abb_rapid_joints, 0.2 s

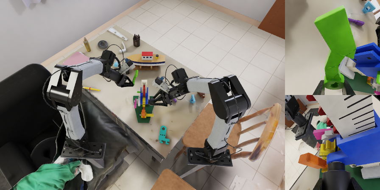R joints 24 105 56 -22 -64 -39, 250 -32 89, -24 87 -42, 89 2 -46, 36. L joints -14 108 72 -35 46 28, 354 98 95, 4 -75 -66, -77 -45 46, 25. Camera -189 0 857, 53 3 -85, 5 -100 -1
T_ROB_R: MoveAbsJ [24.2,105.2,55.7,-21.8,-63.6,-39.0], vmax, fine, tool0;
T_ROB_R: g_MoveTo 35.9;
T_ROB_L: MoveAbsJ [-13.8,108.0,71.7,-35.4,46.0,27.8], vmax, fine, tool0;
T_ROB_L: g_MoveTo 25.4;

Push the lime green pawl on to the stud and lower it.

T_ROB_R: g_MoveTo 0.0;
T_ROB_L: MoveAbsJ [-10.9,105.6,64.4,-30.5,59.4,41.7], vmax, fine, tool0;
T_ROB_L: g_MoveTo 0.2;
